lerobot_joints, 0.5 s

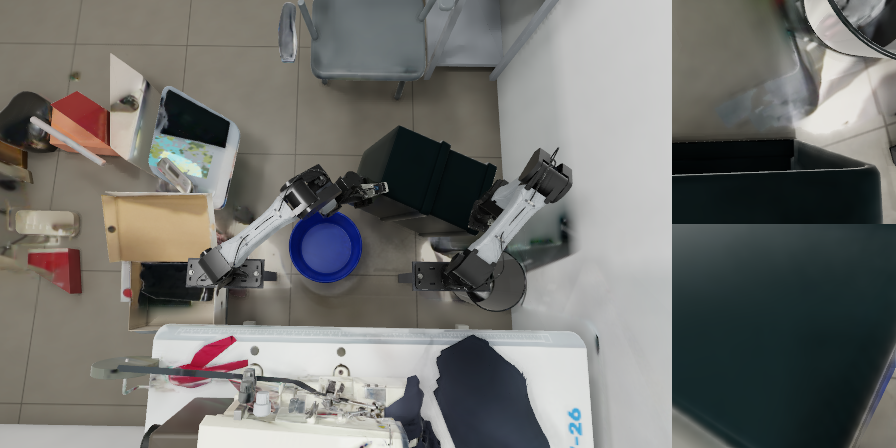R joints 130 175 85 54 16 25, -305 132 487, -28 78 -55, 96 21 -19, 43. L joints 143 164 60 17 12 71, -206 511 425, 9 20 -98, 95 -32 2, 0. Camera 18 -6 1705, -16 0 -99, -2 100 0
{"right_j1.pos": 129.9, "right_j2.pos": 174.7, "right_j3.pos": 84.8, "right_j4.pos": 54.5, "right_j5.pos": 16.4, "right_j6.pos": 24.6, "right_grip.pos": 46, "left_j1.pos": 143.0, "left_j2.pos": 164.3, "left_j3.pos": 60.2, "left_j4.pos": 17.1, "left_j5.pos": 12.3, "left_j6.pos": 71.5, "left_grip.pos": 0}

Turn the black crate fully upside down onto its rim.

{"right_j1.pos": 126.6, "right_j2.pos": 172.1, "right_j3.pos": 87.0, "right_j4.pos": 49.3, "right_j5.pos": 13.9, "right_j6.pos": 24.0, "right_grip.pos": 46, "left_j1.pos": 138.9, "left_j2.pos": 167.0, "left_j3.pos": 63.0, "left_j4.pos": 16.8, "left_j5.pos": 10.5, "left_j6.pos": 66.4, "left_grip.pos": 0}
